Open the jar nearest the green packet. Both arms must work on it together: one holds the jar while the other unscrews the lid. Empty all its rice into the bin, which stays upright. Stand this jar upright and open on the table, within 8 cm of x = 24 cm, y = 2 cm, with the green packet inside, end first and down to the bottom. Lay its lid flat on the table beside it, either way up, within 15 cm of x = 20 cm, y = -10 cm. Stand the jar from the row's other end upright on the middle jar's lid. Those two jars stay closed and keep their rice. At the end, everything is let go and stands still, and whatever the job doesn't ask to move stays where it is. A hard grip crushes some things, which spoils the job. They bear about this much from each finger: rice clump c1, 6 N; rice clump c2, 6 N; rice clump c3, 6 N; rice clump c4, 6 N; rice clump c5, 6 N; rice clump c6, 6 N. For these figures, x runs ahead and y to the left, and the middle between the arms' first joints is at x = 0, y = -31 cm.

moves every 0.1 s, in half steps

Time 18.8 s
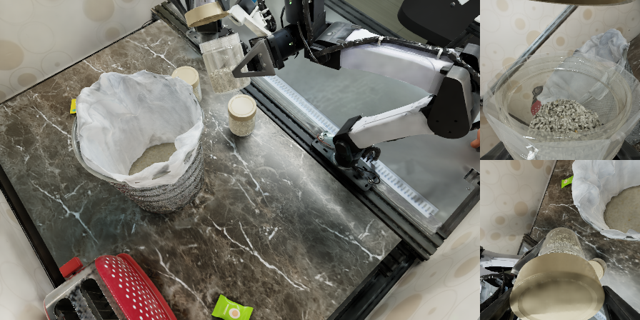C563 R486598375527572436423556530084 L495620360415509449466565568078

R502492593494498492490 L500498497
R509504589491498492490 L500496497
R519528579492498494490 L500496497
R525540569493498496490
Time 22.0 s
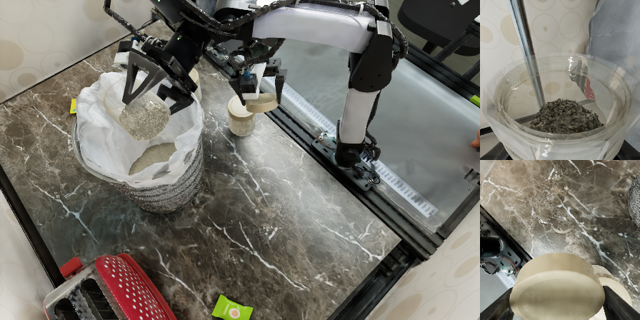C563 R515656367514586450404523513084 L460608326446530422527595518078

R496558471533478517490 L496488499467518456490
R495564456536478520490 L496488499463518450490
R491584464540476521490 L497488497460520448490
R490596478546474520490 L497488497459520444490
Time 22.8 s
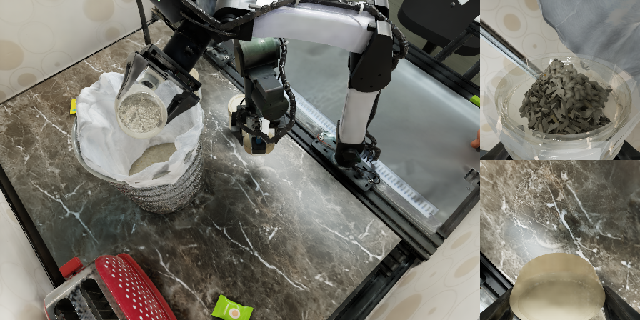C563 R513676350506596474400506499084 L460608326445530422571567476078

R489584522541484511490 L497490497470514461490
R491582529538486511490 L497490497481508476490
R493574533536488510490 L498490499491504489490
R495572527535490509490 L498490499495502496490
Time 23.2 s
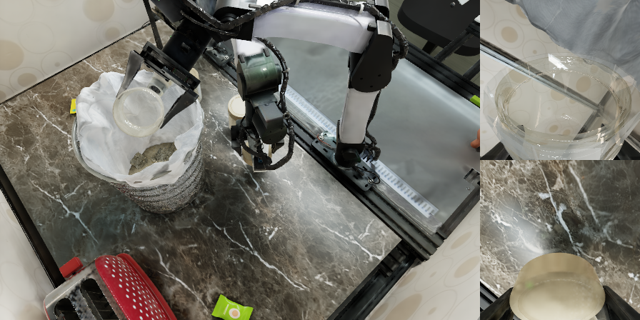C563 R513686348503599484400502494084 L460608326445530422577554467078

R494574532533490507490 L498492499
R493566536533492507490 L498492499
R490556536532494506490 L498494499
R493542533527496505490 L498496499
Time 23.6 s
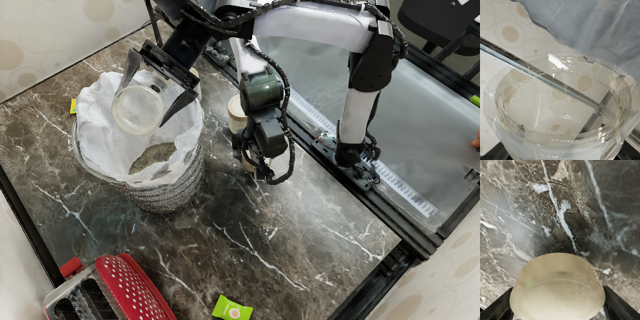C563 R513693348501600490400500491084 L460607326445529422577554466078

R491538535524496502490
R492538538523498504490
R493542536521498503490
R493546536521498503490 L498504499
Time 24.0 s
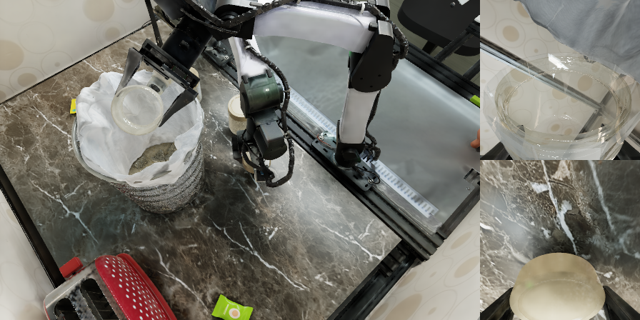C563 R513694348501600491400500490084 L459607326445529422577554466078

R492552538523498504490 L498504499
R492550538523498504490
R492546538523498504490
R492542538523500504490
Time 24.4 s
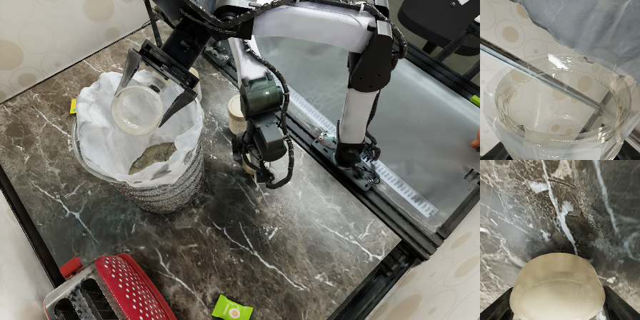C563 R513696348501600491401500490084 L459607327445530422577554466078

R492538538523500504490
R490538539523500504490
R492532538521500503490
R493522533519500503490
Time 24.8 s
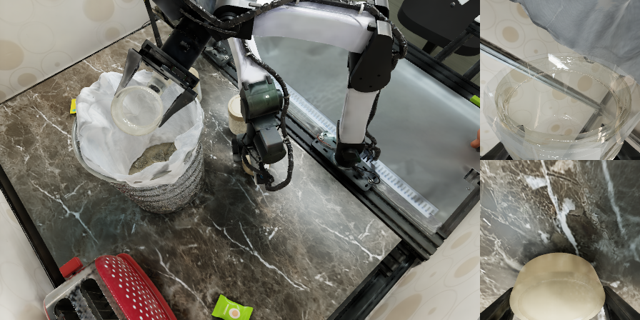C563 R513697348501600493401500490084 L459607326445530422577554466078

R493522533519500503490
R493522533517500504490
R500512516510500501514 L500500500524486536490
R504500498498500499511 L500500500548472573490
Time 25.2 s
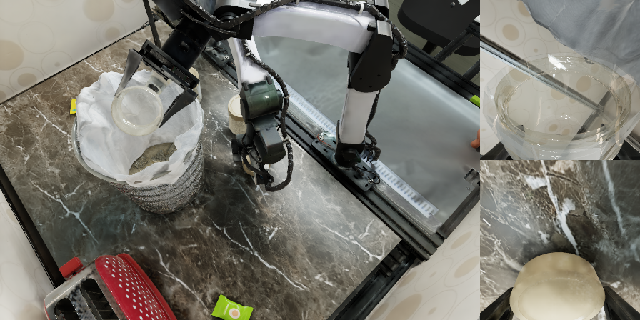C563 R513698349501600494401501490089 L459607326445529422574560470078

R504498498498500499509 L500500500569462604490
R505488491 L500500500582456620490
R506472490494500498500 L500502500588454628490
R506460490 L500502500590452632490
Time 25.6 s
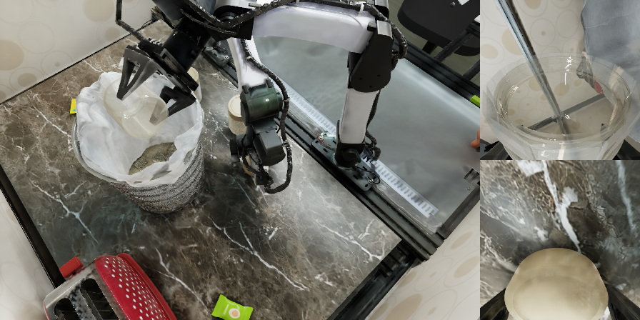C563 R513699350501600496401501490093 L459607326445529422534594511078

R505444488494500498500 L500502500592452633490
R505432488494500498500 L500502500593450634490
R498420499491498498500 L517502477576468599490
R491412511490496497500 L533504452556486564490
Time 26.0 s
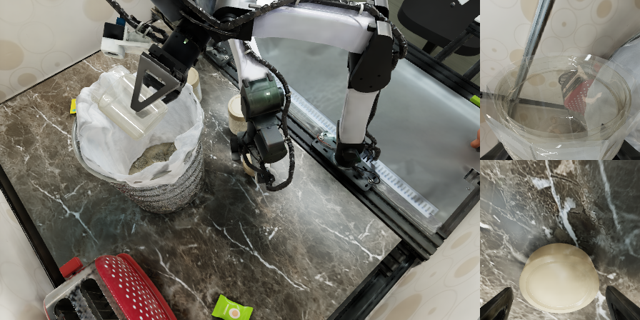C563 R513694349501600496401501489093 L460608324446530422477584549078

R488412514488496495500 L540502447538500535490
R482394521484494494500 L550492448530512526490
R478386523481494494500 L545486457527522523490
R477396527483492496500 L540498463524526518490
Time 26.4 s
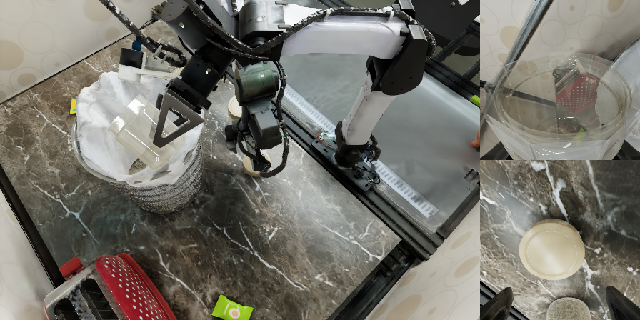C563 R510686353503600494401502487093 L469610312443536426468573560078

R473402532484492497500 L538508464524528515490
R467406542485490496500 L536520470522534514490
R472420539488492498500 L527520484519532511490
R468420544486492498500 L527522486518534513490
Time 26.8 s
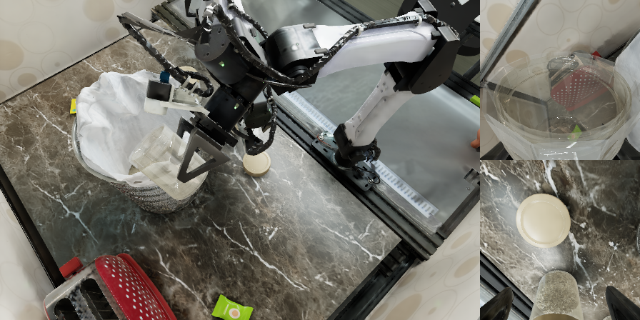C563 R505677360503600493401502484093 L477614302437542434469564570078

R465420547486490498500 L525522492518536516490
R468432544487490500500 L523522498514534514490
R462430544484490500500 L527524496515532516490
R459436552484490500500 L524526502516536519490
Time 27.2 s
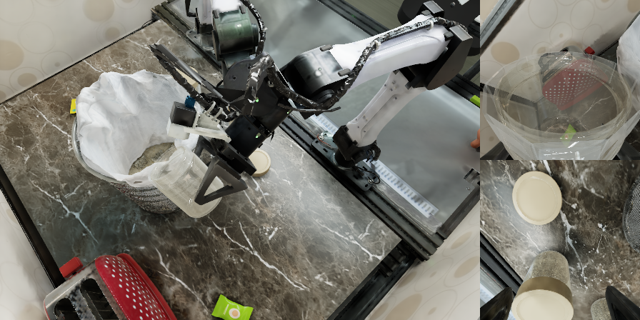C563 R499671369503600492402502480093 L483622297430545444473556579078

R464446548486492501500 L520524507511532518490
R460446544485492503500 L523530509511534518490
R454452548483490504500 L522532514512538520490
R457460545486492504500 L520526514510534519490
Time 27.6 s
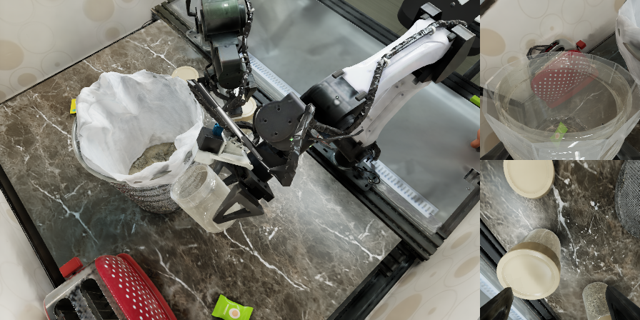C563 R494668377503600491403501477093 L489630294425547453477548585078

R452462544483492504500 L523528517510534522490
R449464541482490506500 L520530525509536523490
R452472541483492504500 L519530527507536522490
R449474535482492506500 L524534528509534523490
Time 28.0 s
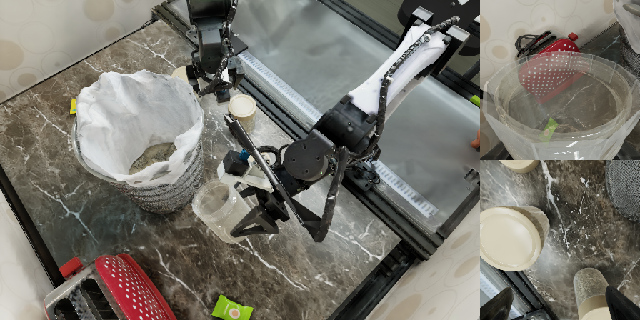C563 R485666386502599490403500475093 L497641291419546465482537591078

R447478531482492506500 L521534531508536525490
R448482530482492506500 L524536534508536525490
R445486527482492506500 L526538535508536525490
R445488524481492507500 L524538539506536526490
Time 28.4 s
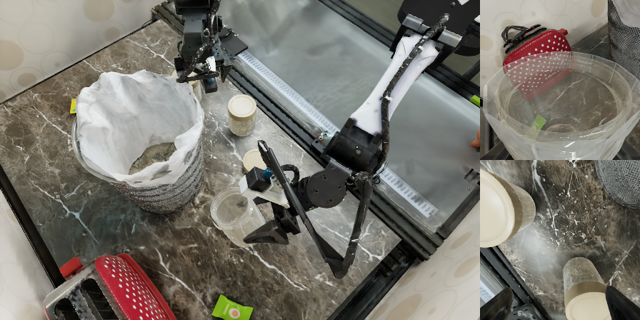C563 R477667393501599488404498474093 L503651292413542475486528595078

R442492522481492507500 L526544540506536526490
R443492517481492507500 L526552543508536525490
R446492512481492507500 L526554546508536525490
R447494507481492507500 L528552547509536526490
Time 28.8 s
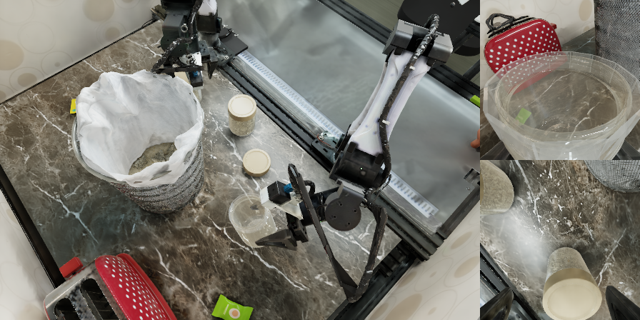C563 R467670398499599486404496474093 L510663294408537486492518598078

R466488500482492506500 L516528543502532523490
R482484493483492504500 L516526545502532525490
R498478487485492503500 L520532548502530525490
R500478487486496501500 L533554551509530526490
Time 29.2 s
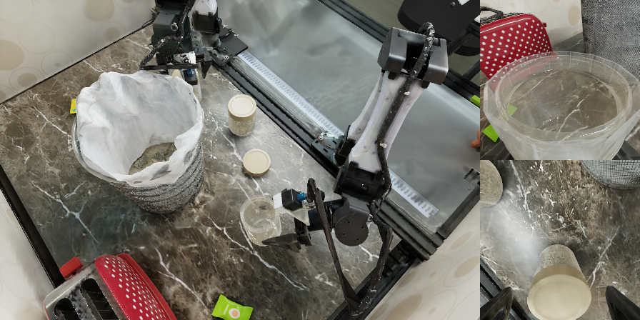C563 R464671399499599485404494471093 L514672296405531495499511599078

R501480490486498501500 L521536547506526521490
R501480490486498501500 L518530547503526524490
R501482493489498501500 L520526548501526527490
R500488494493500502500 L525540548506524526490
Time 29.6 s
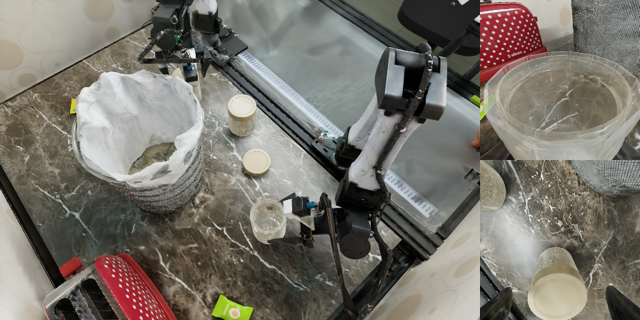C563 R464668398498598480405492470093 L518680299403526502504506600078

R500496497 L520538548508522525490
L512524544505520525490
L508514541503518524490
L506508534503514521490
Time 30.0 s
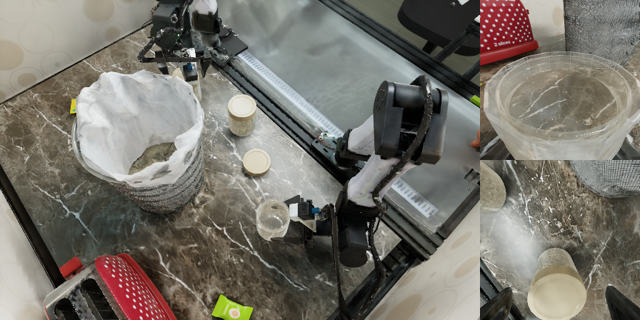C563 R464668398498598479405492470093 L521689302402521508508499600078

L504500527503514521490
L502498523503510518490
L502496523503510515490
L502498525504508514490
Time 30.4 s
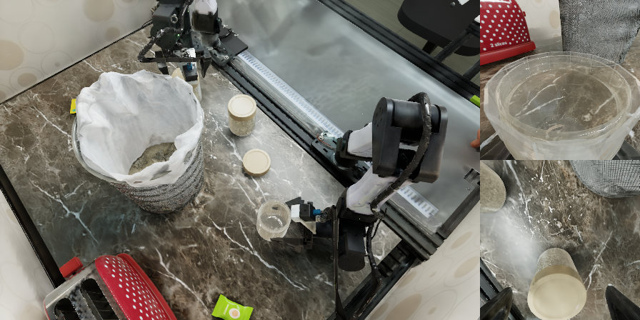C563 R464668398498598479405492471093 L521692303402516511512501599078

L501502524505506512490
L502508523508504509490
L500506521506504505490
L502508520507502501490
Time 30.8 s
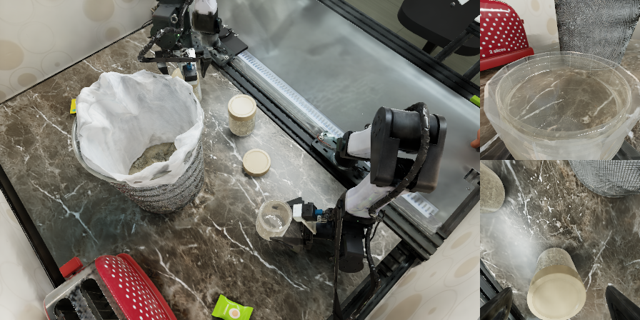C563 R464668398498598479405492471093 L521692303402512513514503599078

L502508520508502499490
L502508520508502499490
L502508520508502499490
L502508520508502499490
L503508518507502498490
L501508517507500498490
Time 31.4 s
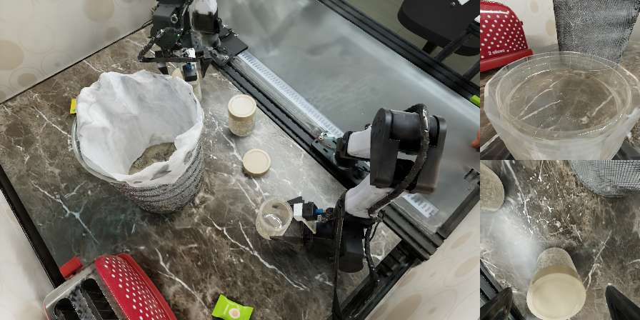C563 R464668398498598479405491471093 L521691304402510514514503599078

L501508514505500497490
L502508510505500497490
L500508506507500495490
L500508506507500495490
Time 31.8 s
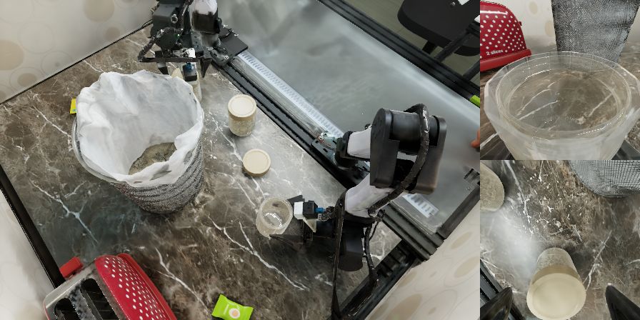C563 R464668398498598479405491471093 L521691305402510514515502599078

L500508506504498495490
L502508504
L502506504
L500506503
